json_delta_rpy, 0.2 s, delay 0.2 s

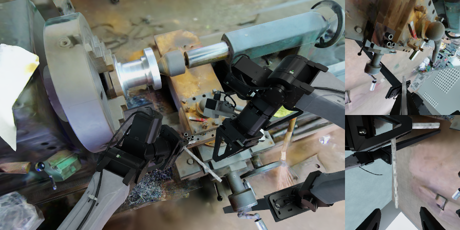R 164 -67 353, -34 61 -71, 11 -73 -68, 56. L 238 6 281, 12 -71 -69, 45 -58 68, 7. Camera 67 93 893, 39 -12 -91, -30 -95 0

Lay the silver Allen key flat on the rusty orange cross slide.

{"right": {"position": {"x": -1.8, "y": 4.8, "z": -2.3}, "rotation": {"roll": 0.1, "pitch": -0.2, "yaw": 0.1}}, "left": {"position": {"x": 0.6, "y": -0.1, "z": 0.2}, "grip": 0.00}}
